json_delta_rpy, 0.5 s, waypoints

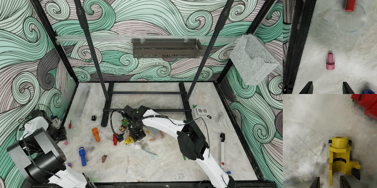R 264 107 41, -13 20 -97, 87 49 -2, 25. L 248 513 64, 6 3 -100, 36 -93 -1, 39. Camera -52 74 844, 63 -1 -78, -1 -100 1

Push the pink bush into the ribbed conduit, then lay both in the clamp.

{"right": {"position": {"x": 17.0, "y": -64.9, "z": 42.1}, "rotation": {"roll": -1.2, "pitch": 0.2, "yaw": -17.6}, "grip": 0.26}, "left": {"position": {"x": -0.1, "y": -0.1, "z": -0.1}, "grip": 0.40}}
